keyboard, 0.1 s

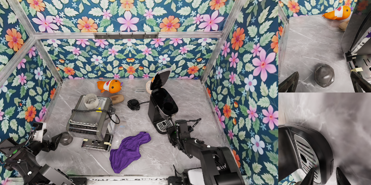R 176 880 395, -25 76 59, 29 64 -71, 34. L -457 750 331, 23 47 85, 97 -1 -25, 90. Camera 904, 0 78 63, 100 1 0

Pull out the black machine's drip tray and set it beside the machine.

-
